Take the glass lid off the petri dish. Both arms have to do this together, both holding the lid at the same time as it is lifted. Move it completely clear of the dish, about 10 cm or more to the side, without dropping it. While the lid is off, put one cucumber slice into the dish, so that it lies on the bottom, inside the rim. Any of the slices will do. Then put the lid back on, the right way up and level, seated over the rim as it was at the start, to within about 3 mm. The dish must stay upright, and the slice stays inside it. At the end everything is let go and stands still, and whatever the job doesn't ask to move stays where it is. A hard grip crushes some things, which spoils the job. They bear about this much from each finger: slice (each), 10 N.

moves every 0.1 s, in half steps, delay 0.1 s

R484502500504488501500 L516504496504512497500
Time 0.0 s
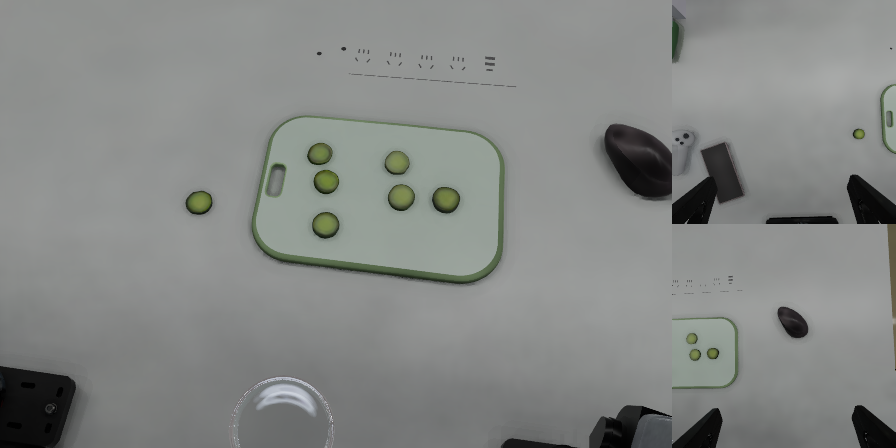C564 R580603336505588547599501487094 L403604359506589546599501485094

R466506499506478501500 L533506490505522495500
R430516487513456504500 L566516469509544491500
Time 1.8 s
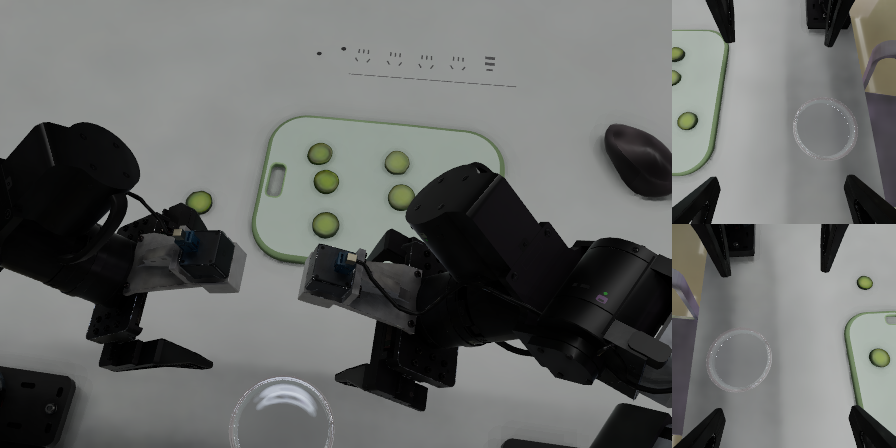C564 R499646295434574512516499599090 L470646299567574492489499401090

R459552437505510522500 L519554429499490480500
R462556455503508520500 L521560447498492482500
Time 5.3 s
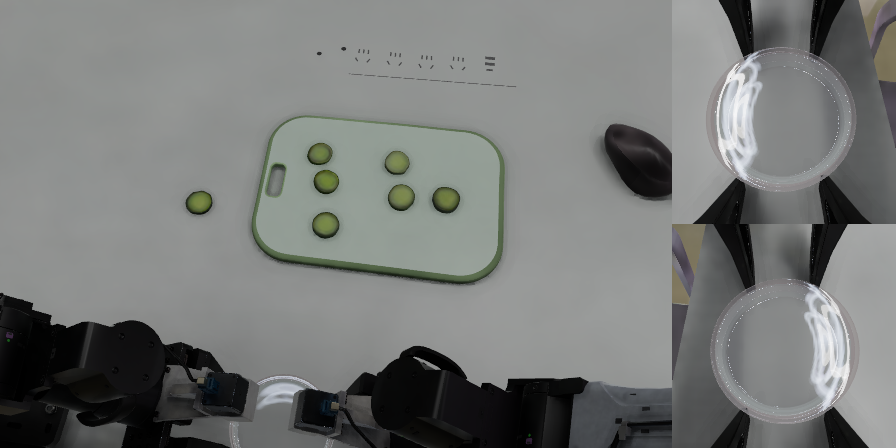C564 R496676280432572511514499599055 L470677284568573492489500401054

R498498498 L504496499
R496498499 L504496499
R482484500501498508500 L518482500501502490500
R468468504502498516500 L532466498500502482500
R464450505502498518500 L536448499500502482500
R461432507503498520500 L540432499499502480500
R466418503502496518500 L538412497499504480500
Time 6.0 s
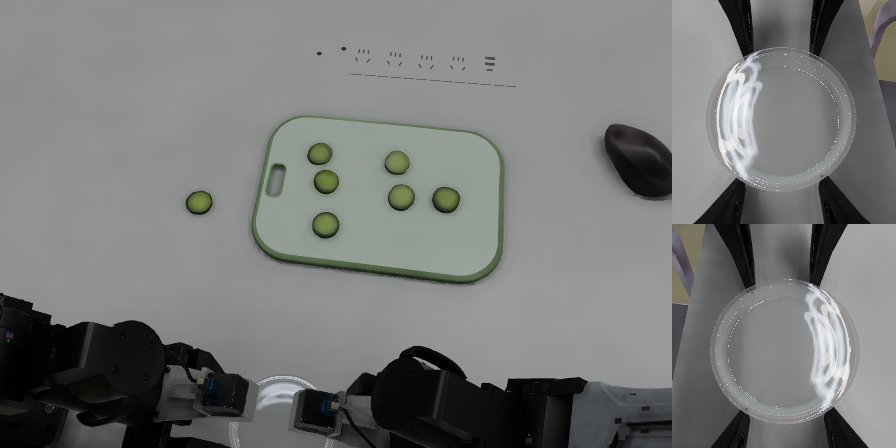C564 R495676280432572511514499599055 L470677284568573492488500401054

R470406500502492518500 L536398495499506480500
R469398510505488524500 L551396505499510476500
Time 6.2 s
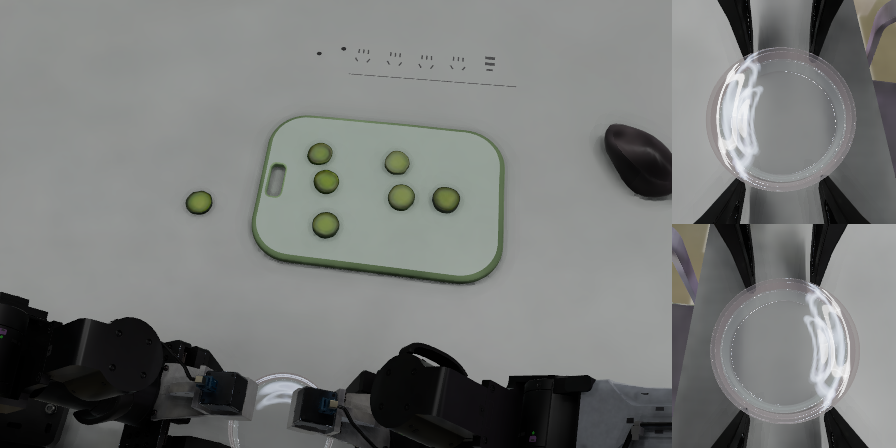C564 R496673280432573510514499599055 L470674284568573492488500401054

R468394520508484527500 L569398515500512472500
R474408536510484529500 L583412531502512467500
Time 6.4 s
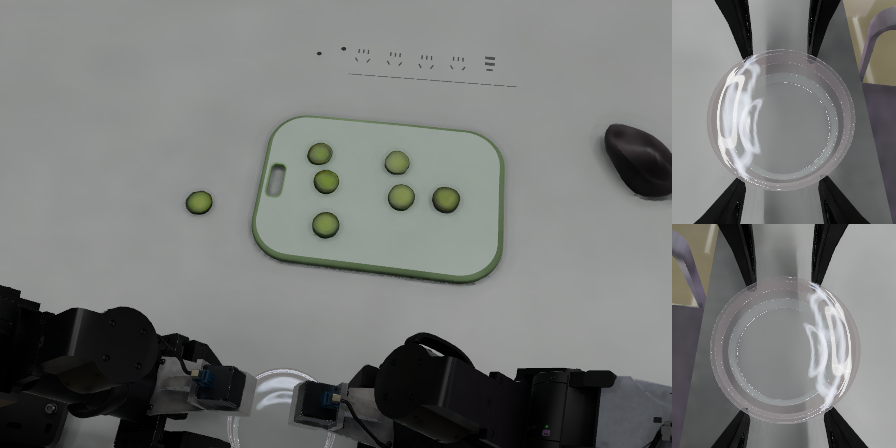C564 R496670281432573510513499599055 L471670285569572492487500401054

R476416544512482531500 L594416540503512463500
R480430549512482531500 L593422546503510463500
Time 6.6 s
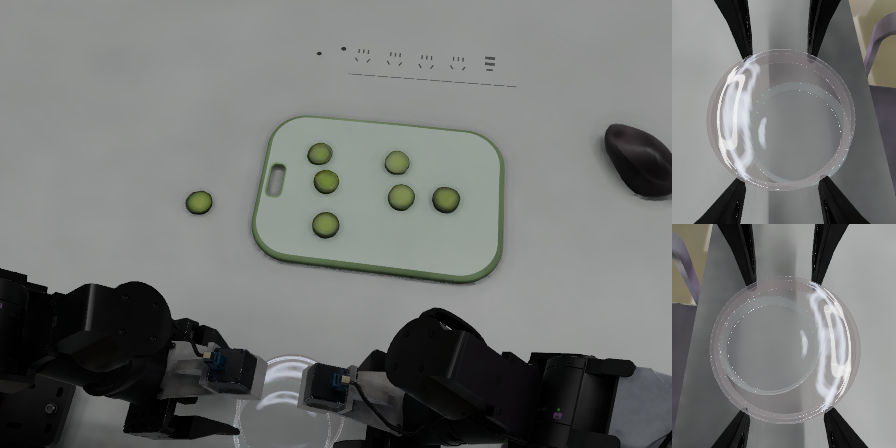C564 R499668284433573510513499599055 L473669288568573491487500401054

R483438551514480526500 L593424548505510465500
R483438551514480528500 L591424550505510465500
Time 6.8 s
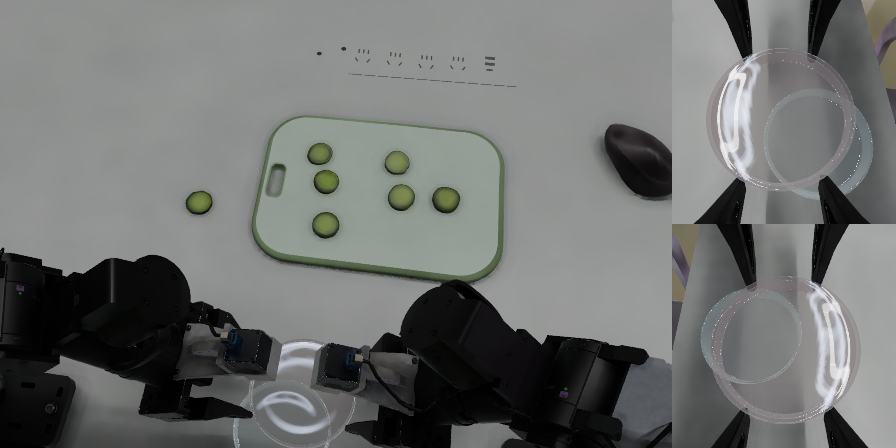C564 R502669288433573509513499599055 L476669292568573491487500401054

R485438552516480526500 L590426553505510465500
R485438556516480526500 L592424554505510465500
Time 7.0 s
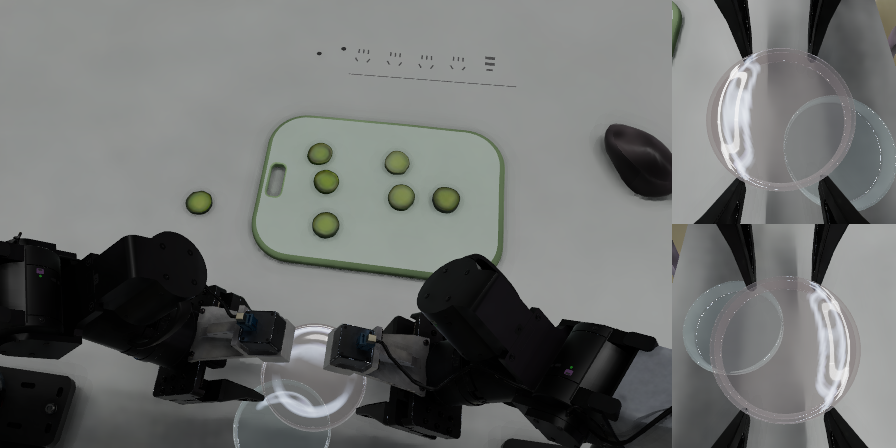C564 R504669291433574509513499599055 L478669295568573492487500401054

R486438560518482528500 L592424556507510465500
R488454558518484526500 L592434554507508465500
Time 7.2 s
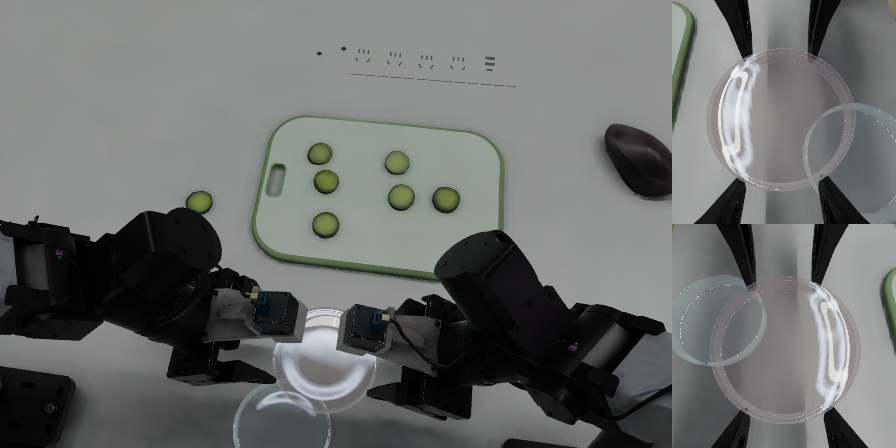C564 R507669297433573510513499599055 L481669301568573492487501401054

R487468556518486526500 L590442553507508465500
R482480549517488524500 L572466541506506469500
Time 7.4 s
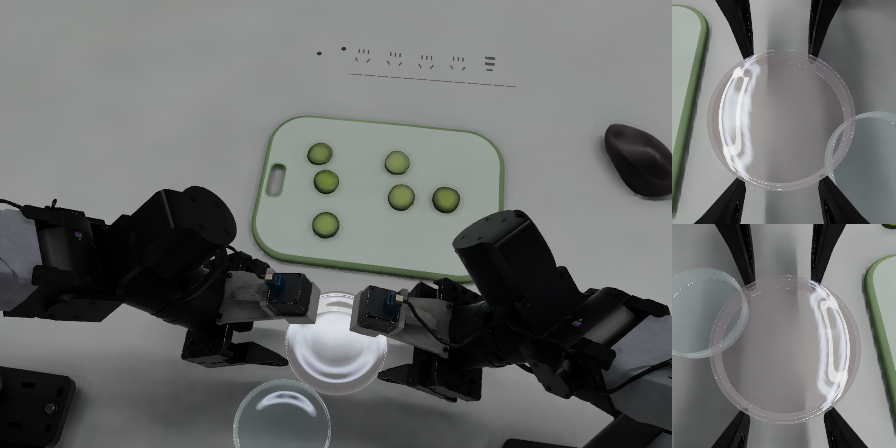C564 R510670301433573511514499599054 L484670305568573492488501401054

R480488545517490522500 L557486533503506473500
R476492531515492522500 L543492520501504478500
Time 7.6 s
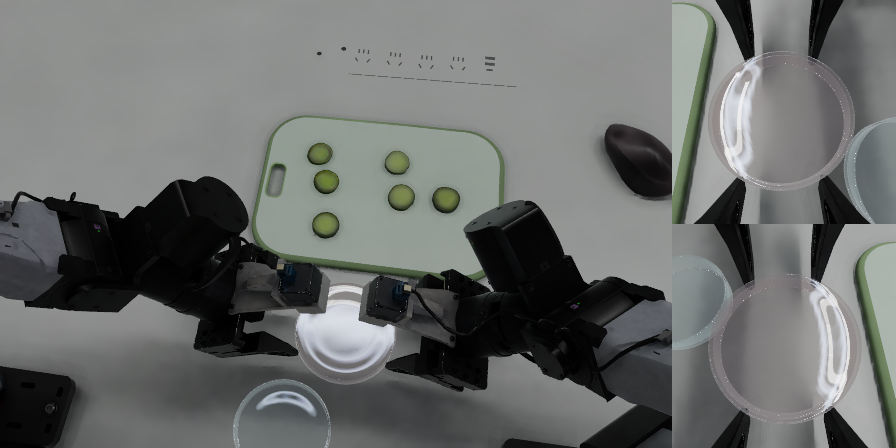C564 R512672304433574511515498599054 L486672308569572493488502401054

R476496519511494521500 L536496511500504482500
R477496507504494518500 L526496501500504486500
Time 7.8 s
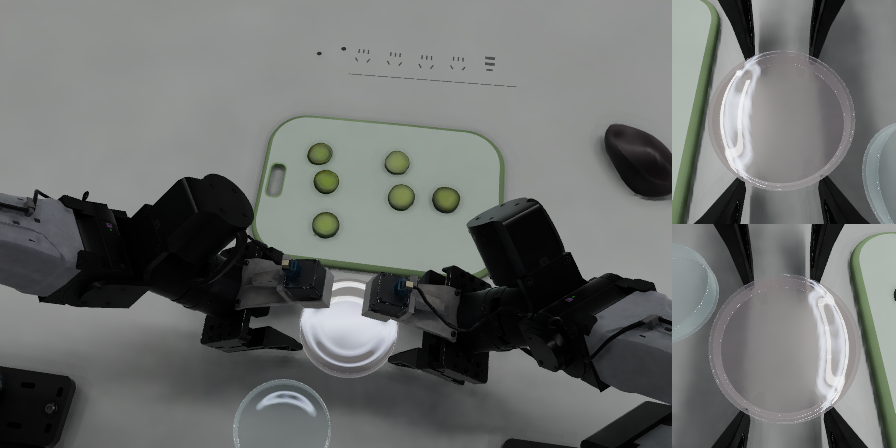C564 R512675306434574512515497599054 L487675310569572493488502401054

R478498499502494514500 L520498495498502488500
R488496502499494510525 L508500501497500494526
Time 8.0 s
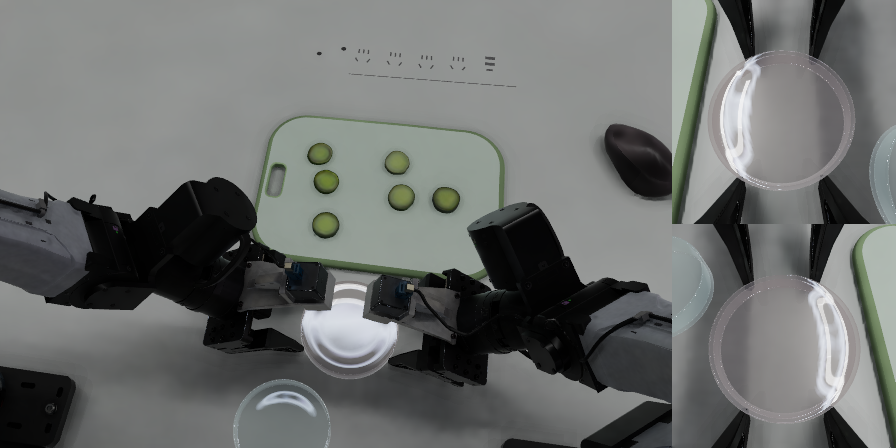C564 R512677306433573512515498599054 L487677310568573493488502401054

R501500504496498503525 L501500508496500499526
R504502501496498501513 L497504504494500503514
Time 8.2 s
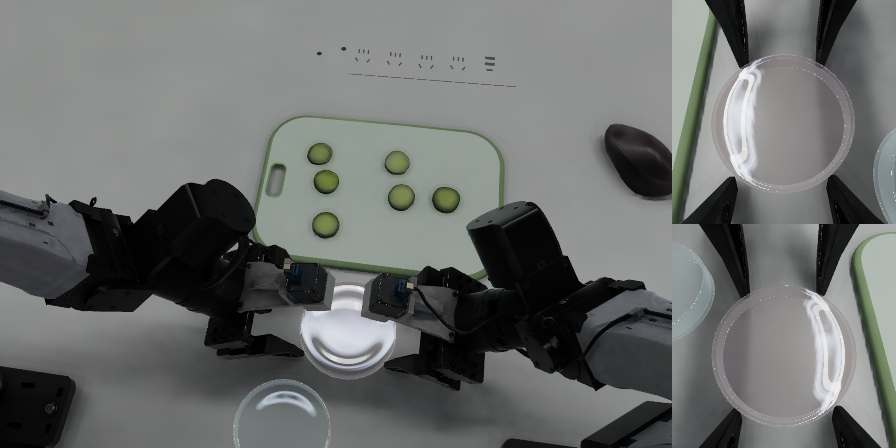C564 R511676306431572512514497599072 L488677310570571494488503401072

R503502496 L492508501493500505500
R503502494494498499500 L494508499493500505500
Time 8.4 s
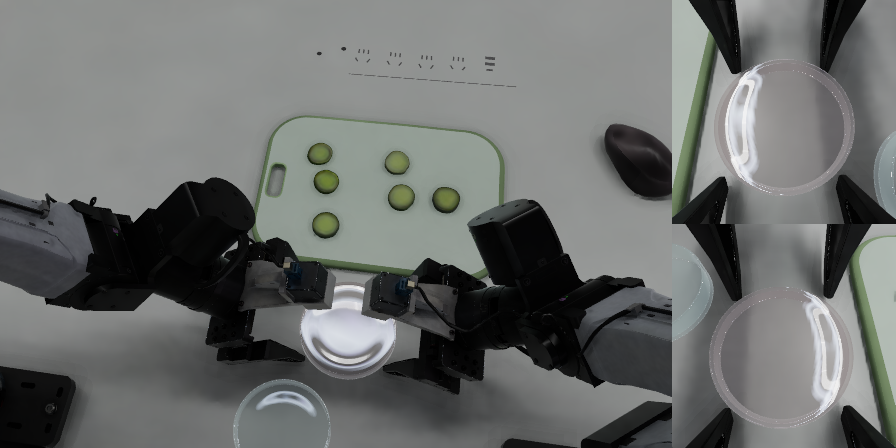C564 R511676307431571512514497599079 L488677310570571494488503401079

R503502494494500499500 L494508499493500505500
R503502494494500499500 L494508499493500505500
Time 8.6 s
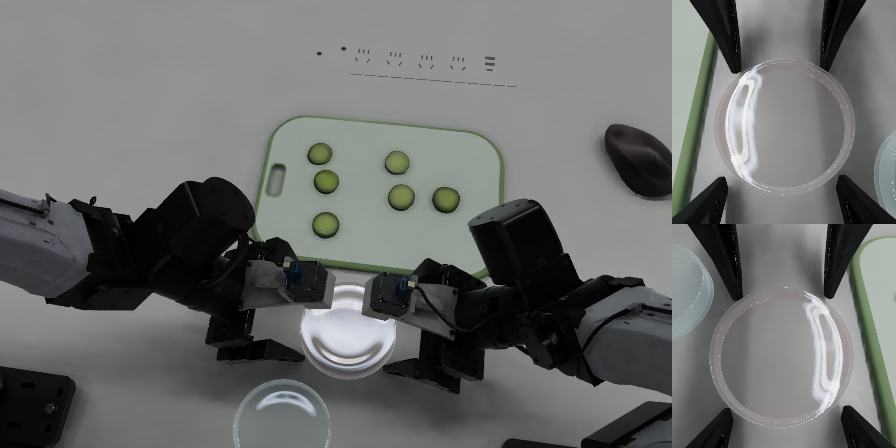C564 R511676307431571512513497599079 L488677310570571494488503401079

R503502494494500499500 L494508499493500505500
R503502494494500499500 L494506499495500505500
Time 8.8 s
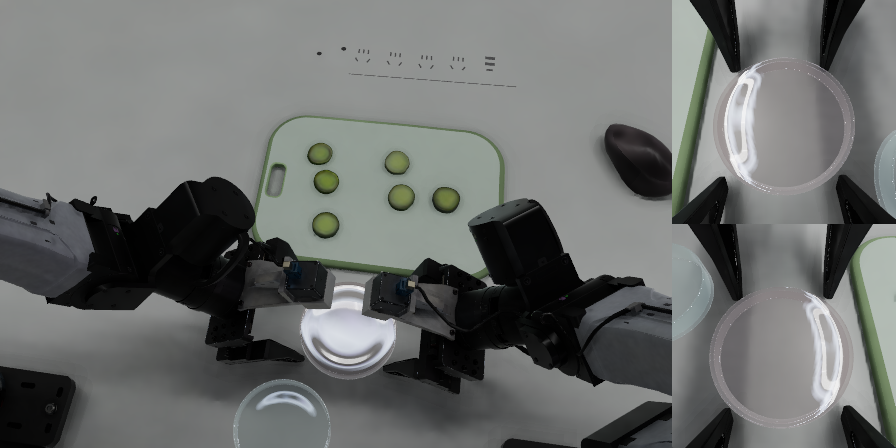C564 R511676307431571512513497599079 L488677310570571493488502401079

R501502494 L496504499
R499502494 L496502499
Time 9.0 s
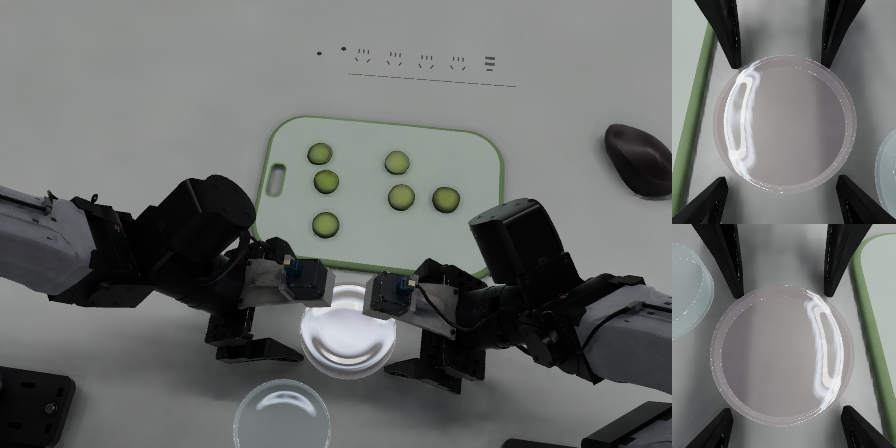C564 R512677306431572511514498599079 L487677310570571492488501401079

R499500496
hold
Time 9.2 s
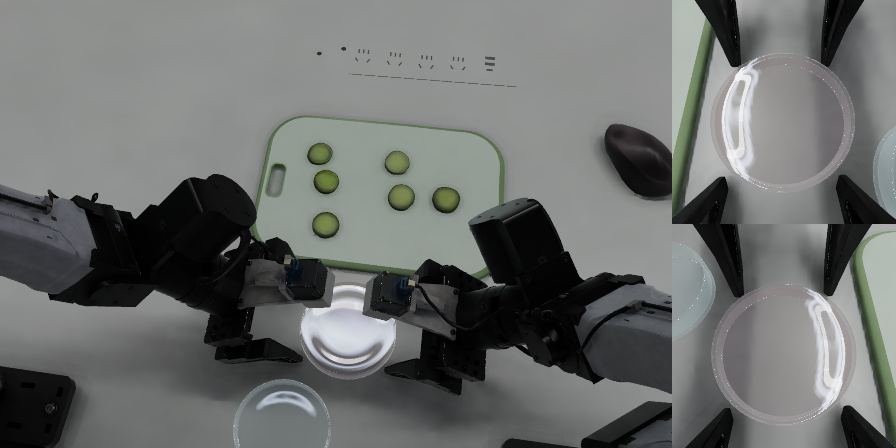C564 R512677306431572510513499599079 L487677310569572491488500401079

hold
hold
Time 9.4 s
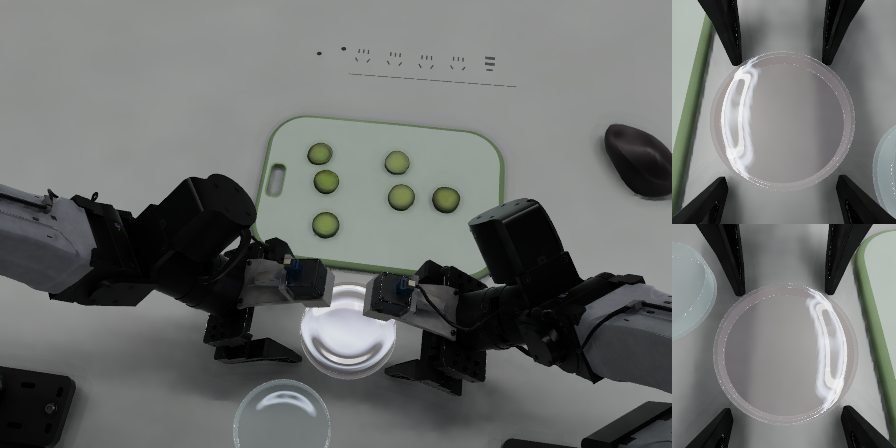C564 R512677306431572510513499599079 L487677310569572491488500401079

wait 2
R515496480493496495500 L483498494497500506500
R531494458485490492500 L468498488494500515500
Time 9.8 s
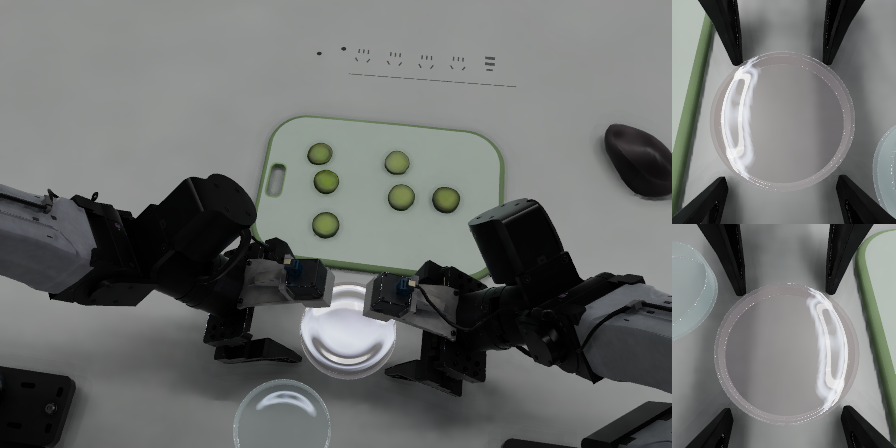C564 R512677306431572509513500599079 L487677310569572491488500401079

R549462457487490494510 L453474496491492523508
R557432462492490499510 L444452507490484528508
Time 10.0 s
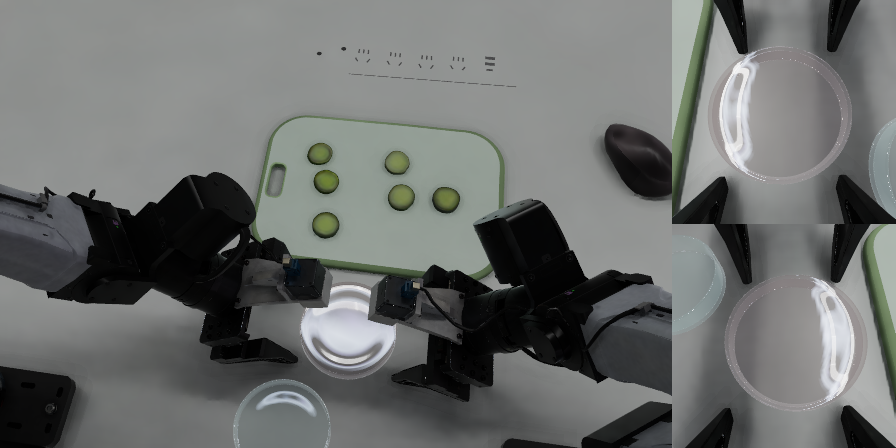C564 R514676304433574506513503599081 L485677310566574490488498401081

R551426477500492502506 L463446543492464545493
R540440479502492502500 L478460574490446564489
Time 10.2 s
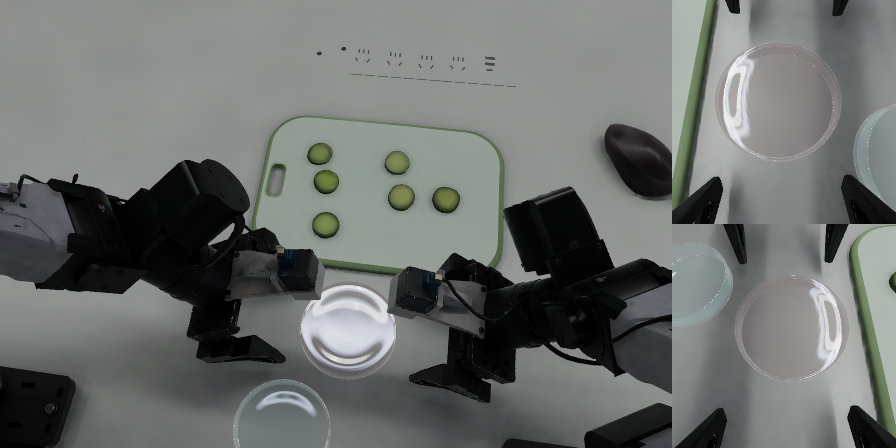C564 R519669304432573509514501599088 L483672311563577491491495401084

R533464471496490501500 L485484585487436582482
R531470472494492501500 L473504582484430593488
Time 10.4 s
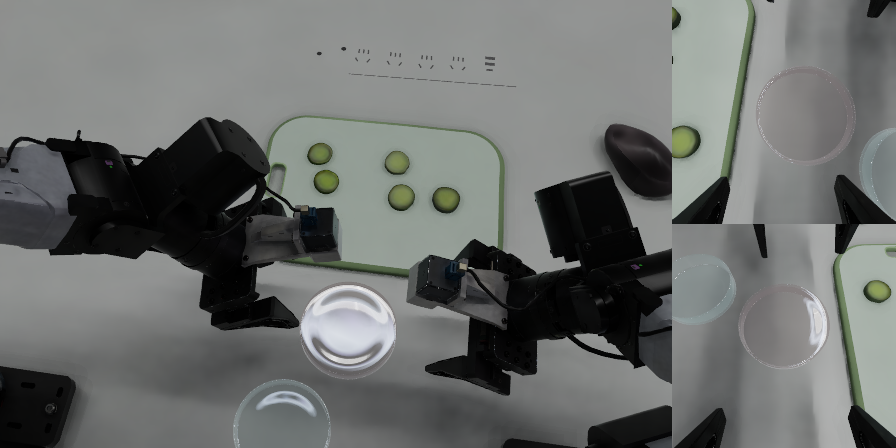C564 R522664304432573510513499599089 L487665318556583497503494400073

R529466478498494502500 L461512574481432597483
R526462482500494502500 L457502570483434597488
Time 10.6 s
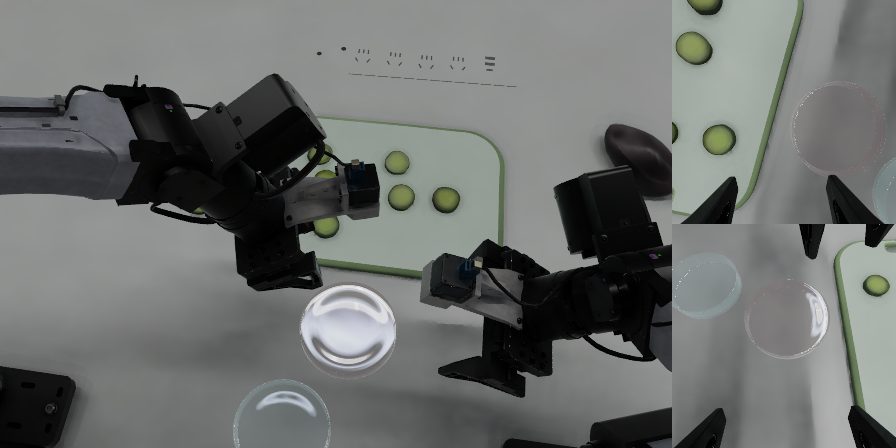C564 R524663304432573509514501599089 L490663324544590500515492401065

R522466487503494504500 L471510568487444580486
R519470491502496502500 L482520561490452564492
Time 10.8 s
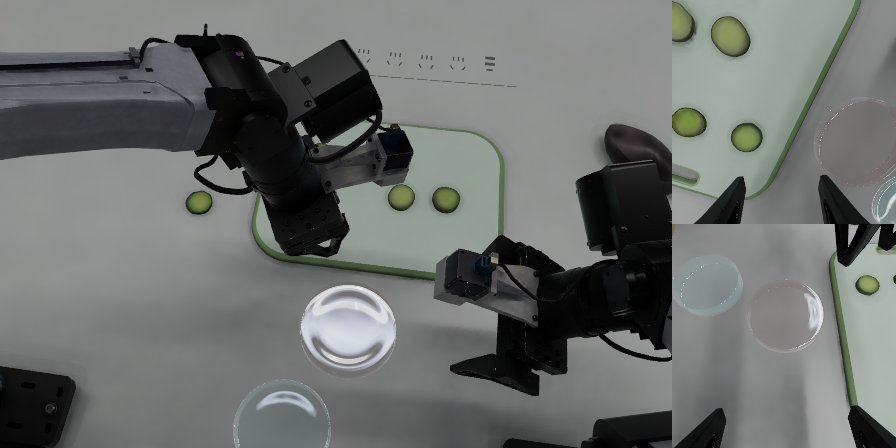C564 R527659304432573510514500599089 L494662333521598501534493406052

R511482492 L476536533496470543500
R503488496500498502500 L476542513498484529500
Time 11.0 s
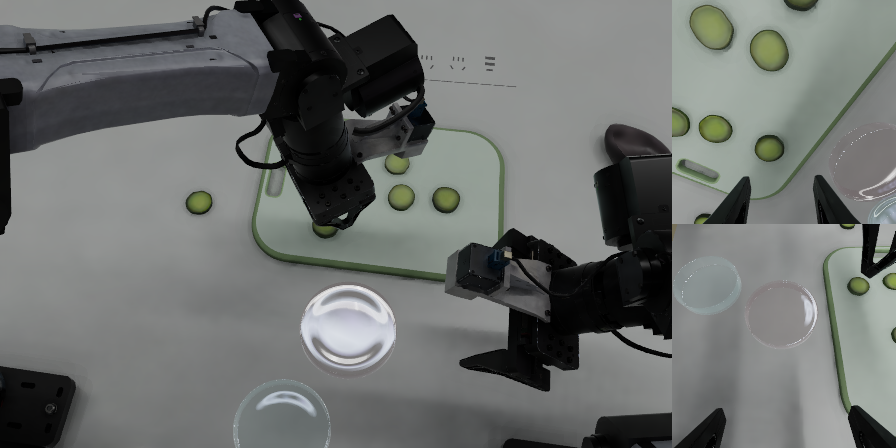C564 R529657304432573511514499599089 L497663339511599501545496411046

R499492496 L472528500500492518500
R497494496 L480516501502494512500
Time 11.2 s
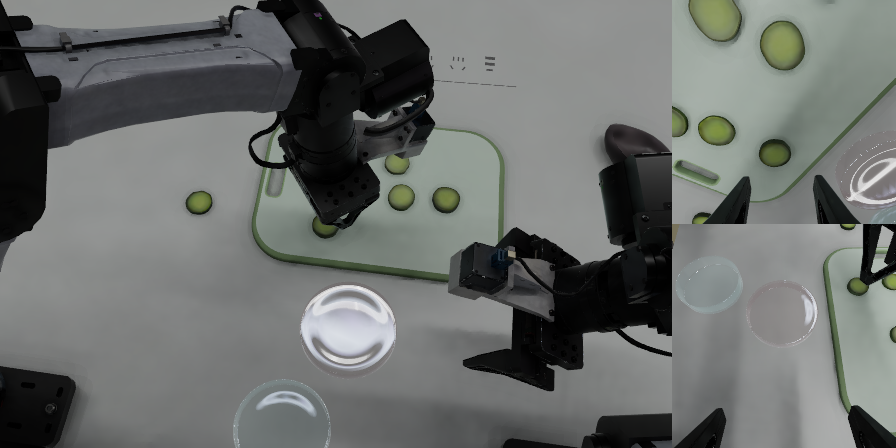C564 R529657304432573511514499599089 L496666339506600499547497412046

R498494498 L482514500502496512500
R498494498 L482514500502496512500
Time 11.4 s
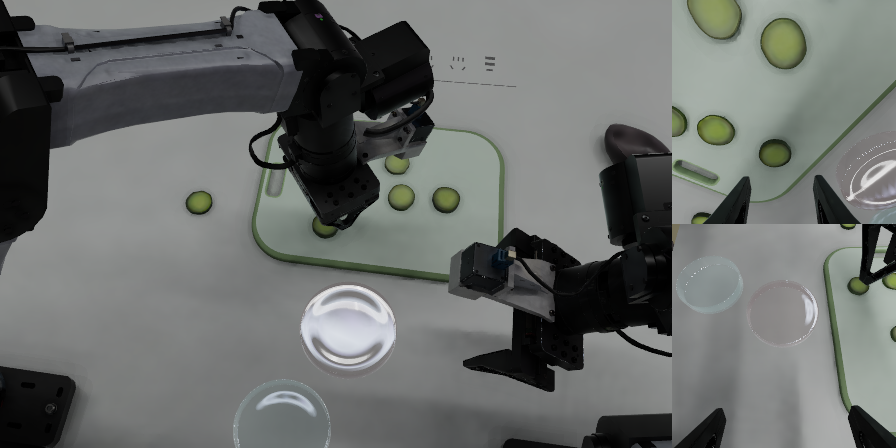C564 R529657304432573510514499599089 L496666339505600499548497412046

R498494498 L482514500502496512500
R498494498 L482512500502496512500
R498494498 L484512500501496510500
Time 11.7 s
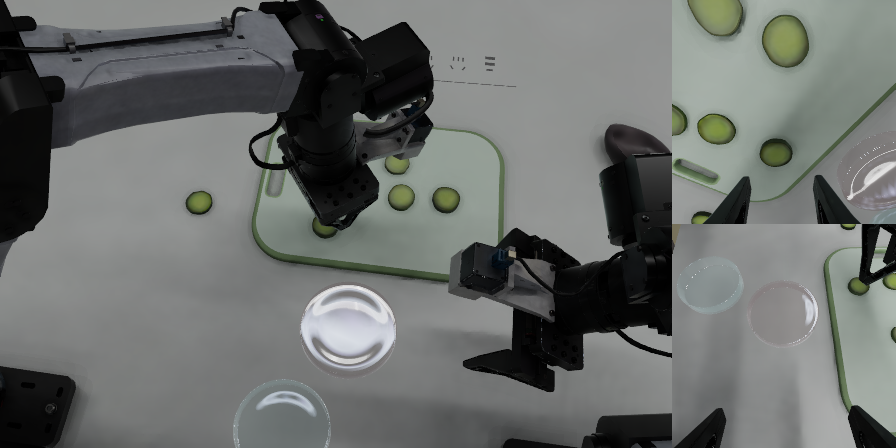C564 R529657304432572510514499599089 L495666340504600499548498412046

R500496500 L488508500501498506500
L494502499
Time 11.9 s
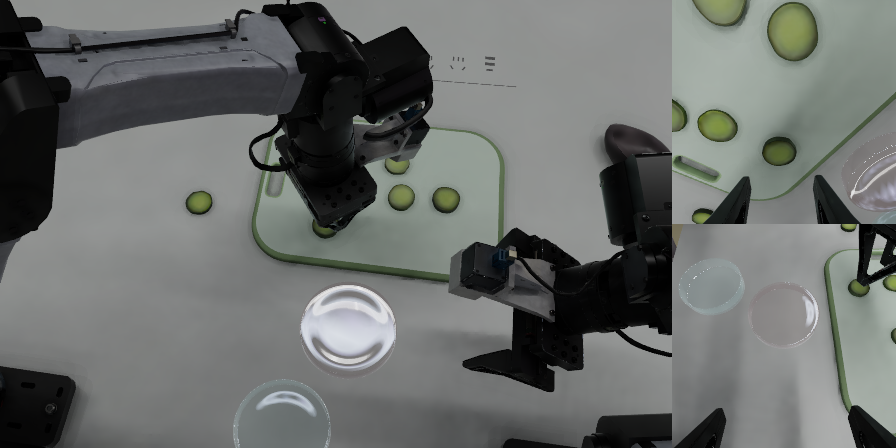C564 R529656304431572510514499599089 L494667340502600500549499413046

L496502499
L496502499
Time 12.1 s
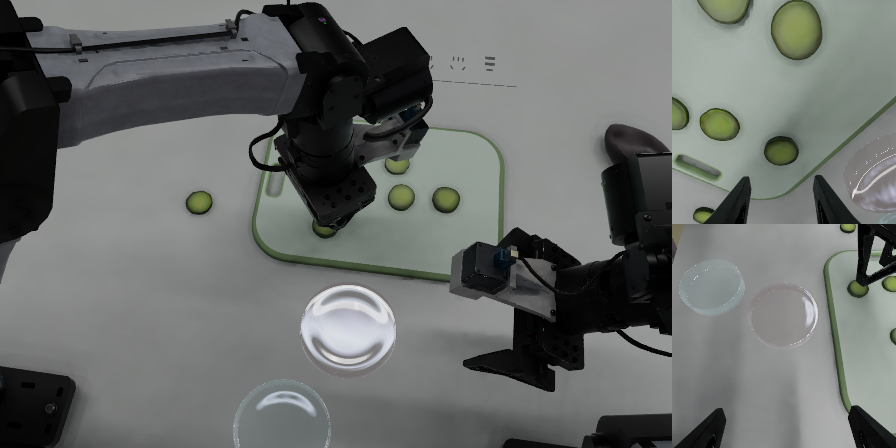C564 R529656304431572510514499599089 L494667340501600500550500413046

hold
hold
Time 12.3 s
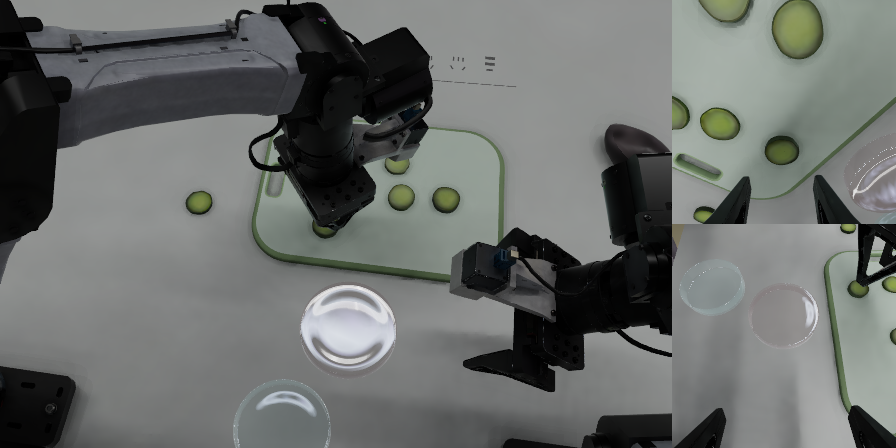C564 R529656304431572510514499599089 L494667340501600500550500413046

hold
hold
hold
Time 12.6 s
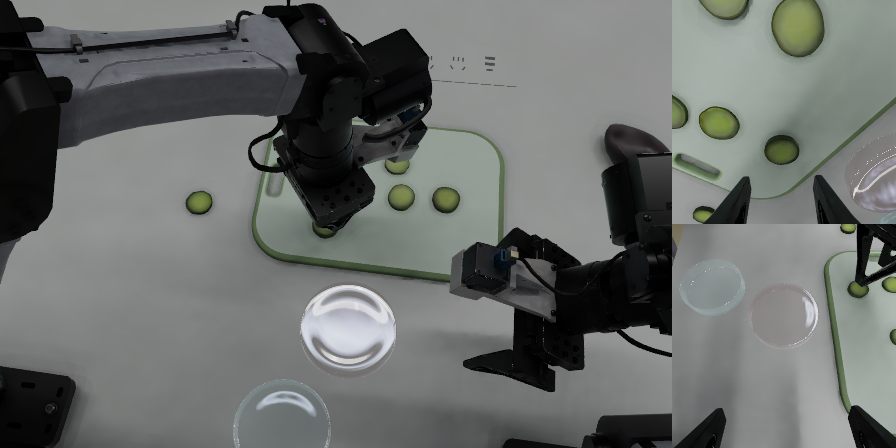C564 R529656304431572510514499599089 L493668340500600500550500413046

hold
hold
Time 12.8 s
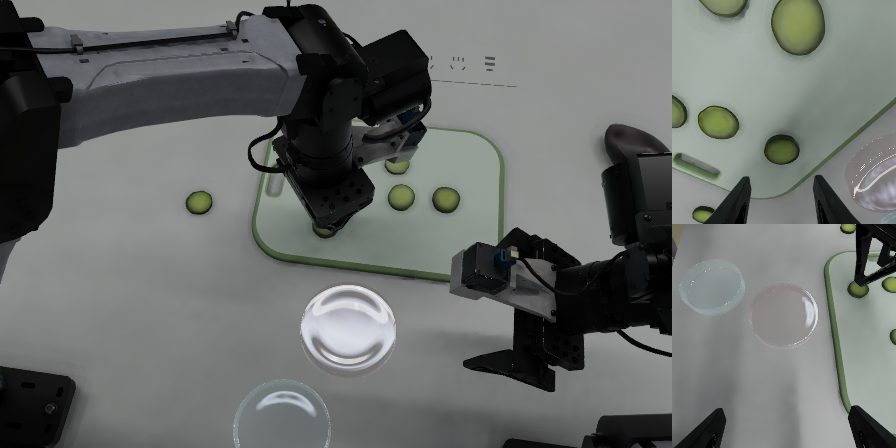C564 R529656304431572510514499599089 L493668340500600500550500413046

hold
L506508503502500498500
L511518507503500496500
L511534507
L511550507
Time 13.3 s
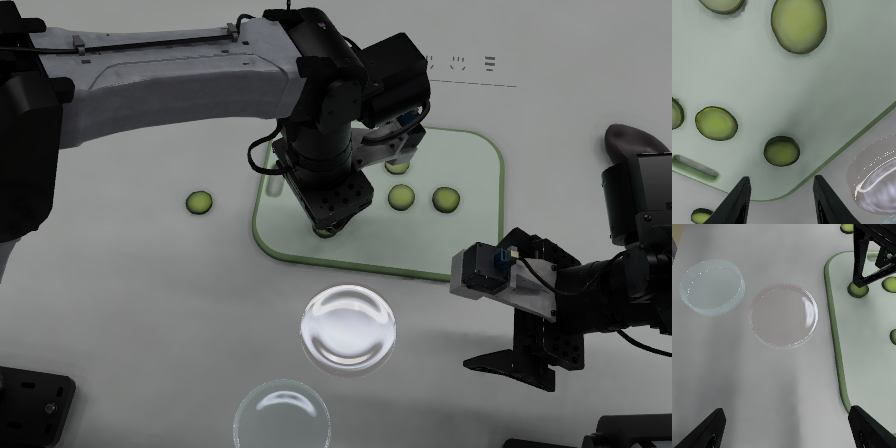C564 R529656304431572510514499599089 L493669340500600500550500413046

L507548505502500500500
L504542503
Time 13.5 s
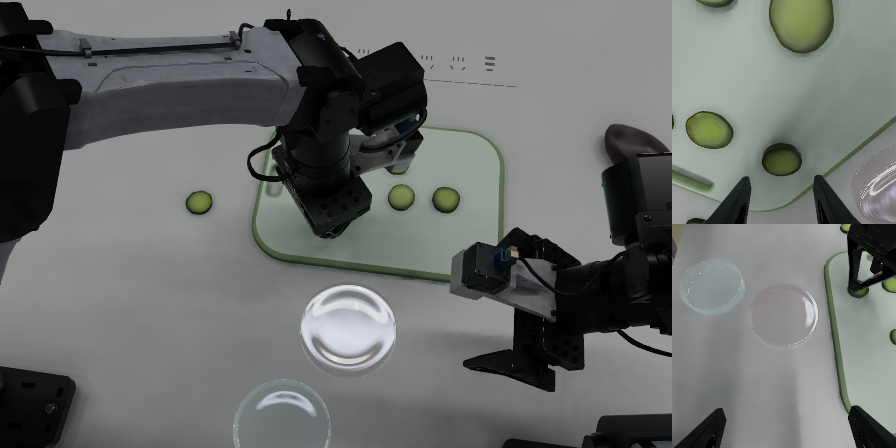C564 R529656304431572510514499599089 L493672339500600500550500413046

L506526503
L506512503
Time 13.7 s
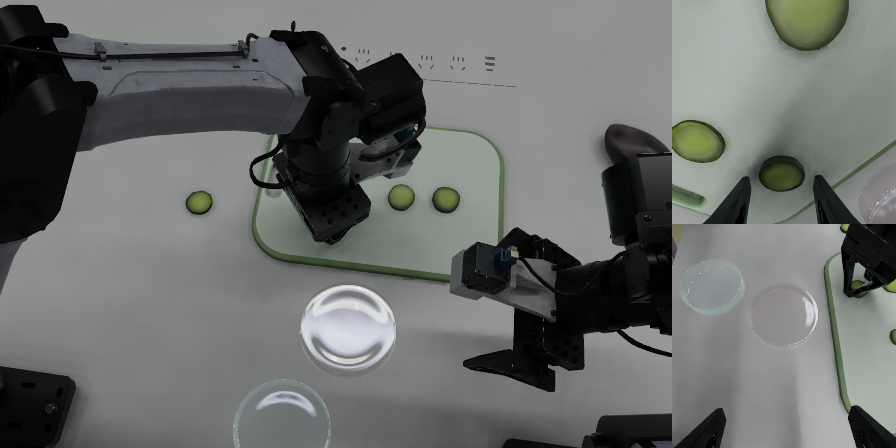C564 R529656304431572510514499599089 L492676339499600499550500413046

L509506507
L509504507
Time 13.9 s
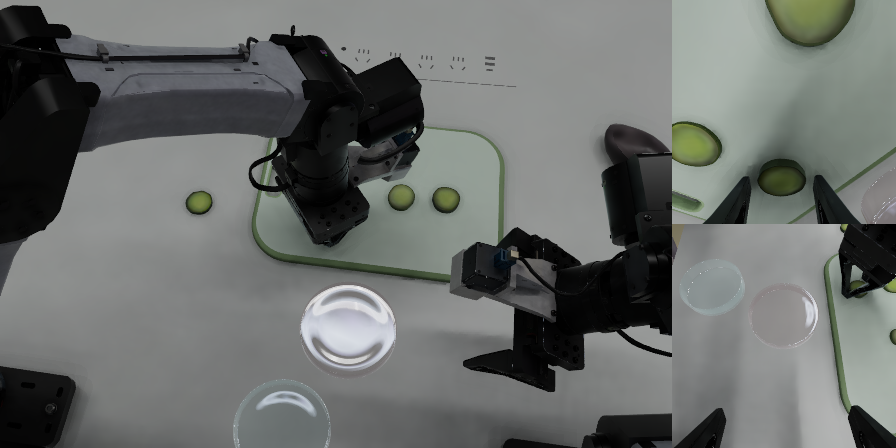C564 R529656304431572510514499599089 L492676339499600500550500413046

L509504505
L506504503
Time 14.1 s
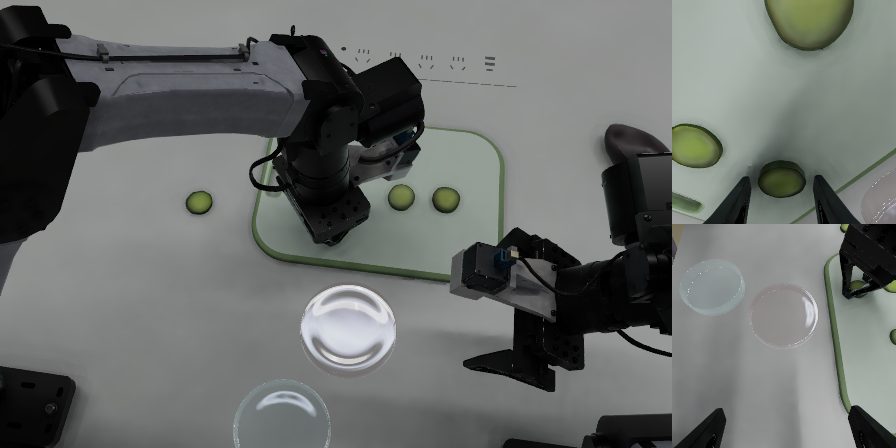C564 R529656304431572510514499599089 L492676339500600500550500413046

L506504503500500500495
L504504501500500502495
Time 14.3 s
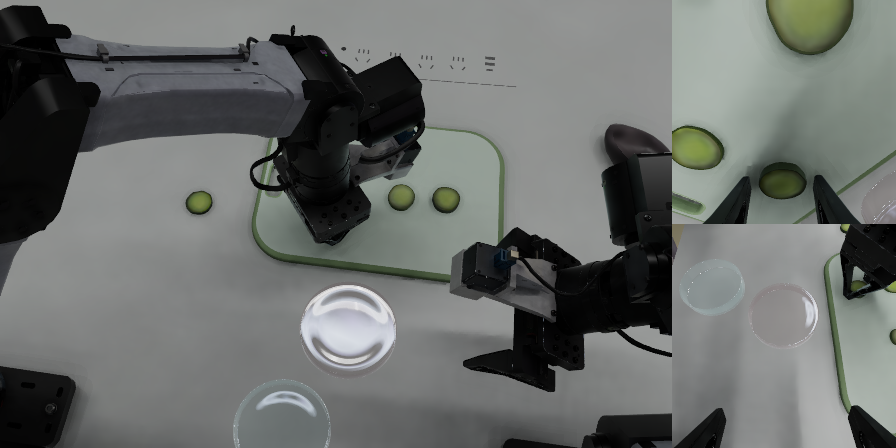C564 R529656304431572510514499599089 L493676340500600500550500413045

L504502501500500502495
L504502499500500500495
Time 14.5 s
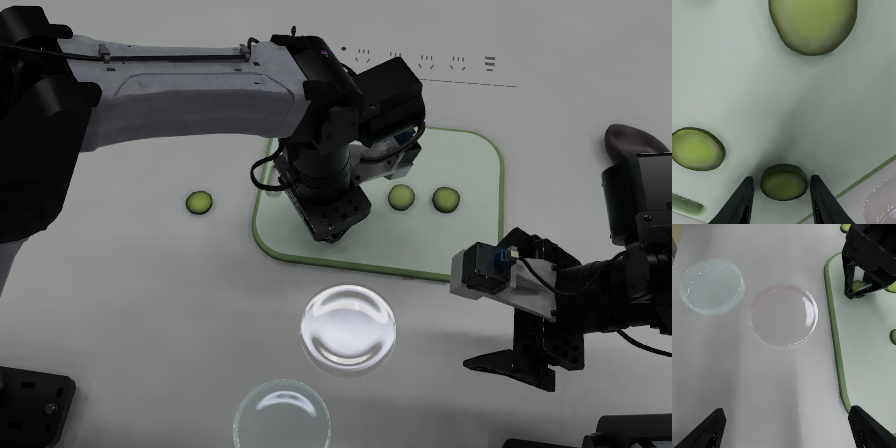C564 R529656304431572510514499599089 L493676340500600501550501413041

L504502499500500500495
L504502499498500500495
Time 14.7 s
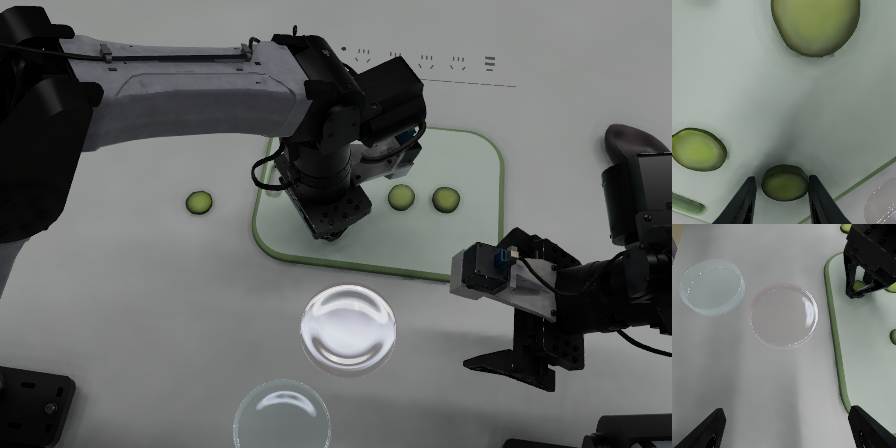C564 R529656304431572510514499599089 L493677340500600501550501413038

L502502500498500500495
L500502500498498500495
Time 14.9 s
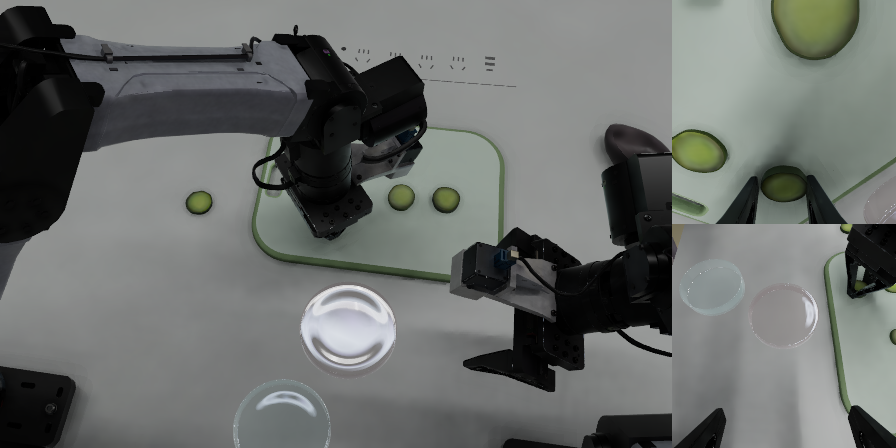C564 R529656304431572510514499599089 L493677340500600501550501413034

hold
hold
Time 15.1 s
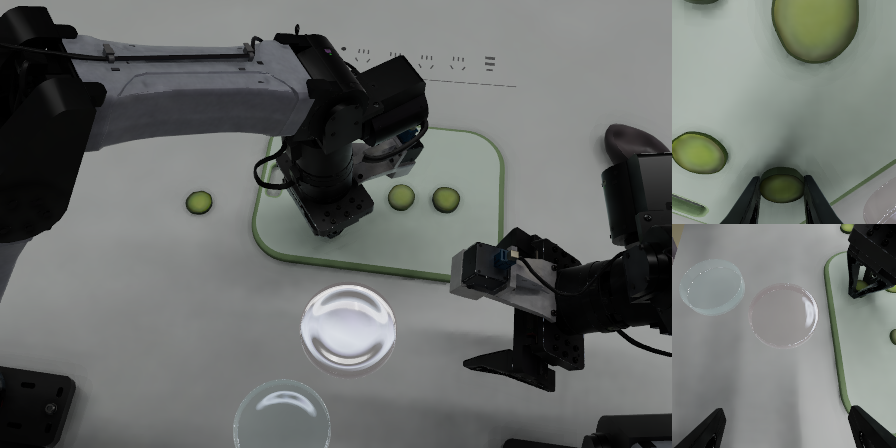C564 R529656304431572510514499599089 L493677340500600501550501413031

hold
hold
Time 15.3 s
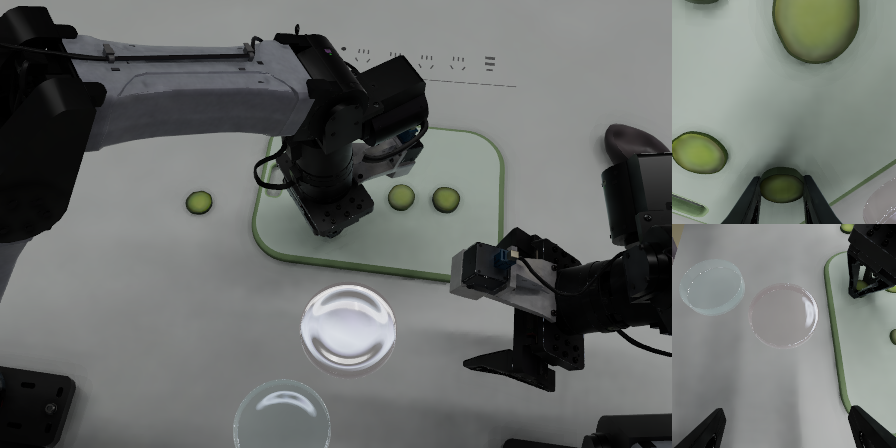C564 R529656304431572510514499599089 L493676340500600501550501413031

hold
L493492495498500502500
L489482491497500504500
L489460491
L489440493
L500436500500500498500
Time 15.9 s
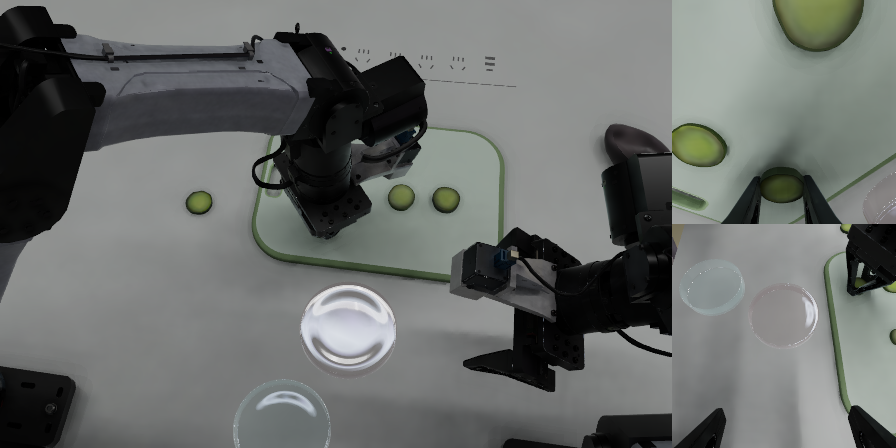C564 R529656304431572510514499599089 L492675340497600500550501413031

L506440503503500494500
L504452499
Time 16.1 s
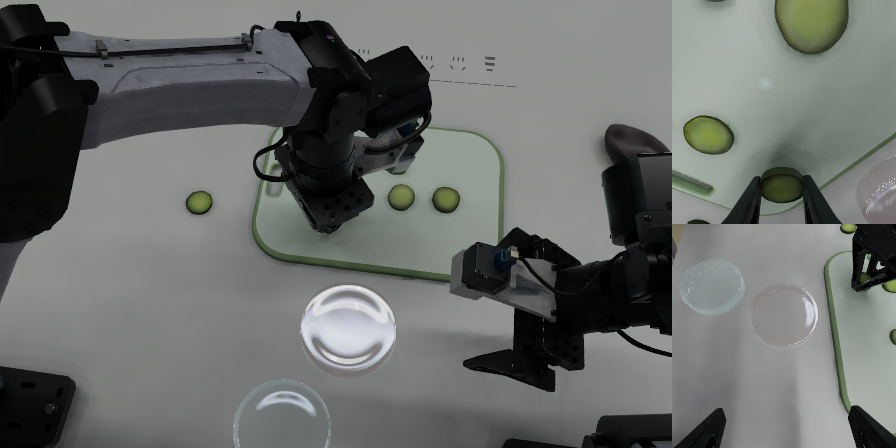C564 R529656304431572510514499599089 L493673340497600500550501413031

L502458500
L504458501503502494500
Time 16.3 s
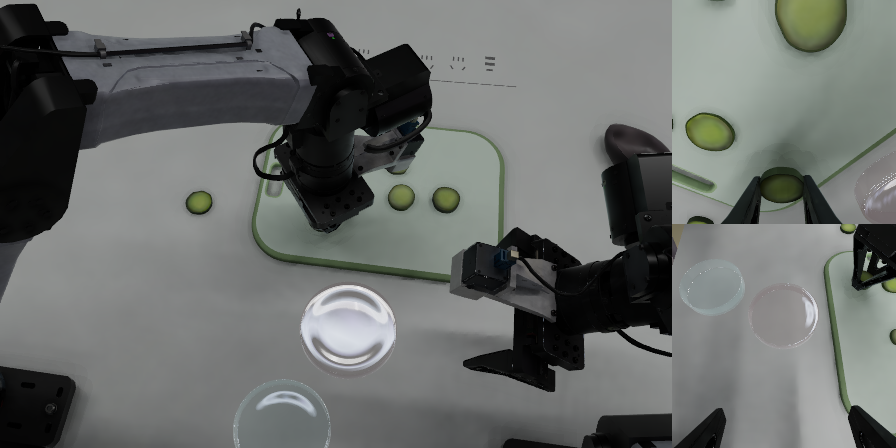C564 R529656304431572510514499599089 L492672340497600499550501414031

L504458501503500494500
L506458501503502494500
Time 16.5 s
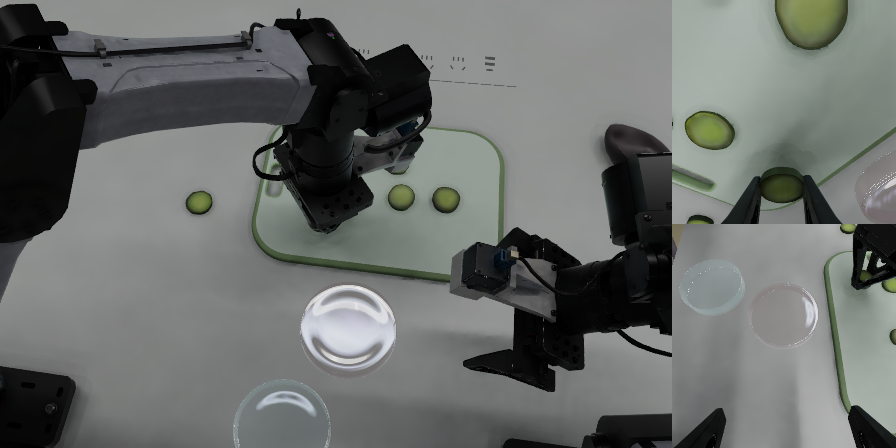C564 R529656304431572510514499599089 L492672340496600499550501414031

L506460503503502494500
L504464503503500494500
